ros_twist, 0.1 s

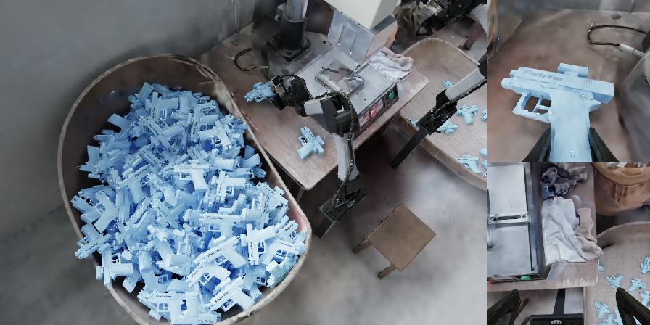R 273 -373 304, 44 -1 -90, -1 -100 0, 93. L 565 209 52, 87 11 -48, 13 -99 1, 39. Camera -111 961 1319, 35 -30 -89, -65 -76 0

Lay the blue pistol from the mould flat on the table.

right_twist: {linear: {x: 0.000, y: 0.000, z: 0.000}, angular: {x: 0.00, y: 0.00, z: 0.00}}
right_gripper: {position: 0.093}
left_twist: {linear: {x: -0.002, y: 0.000, z: -0.015}, angular: {x: 0.00, y: 0.03, z: 0.00}}
left_gripper: {position: 0.000}
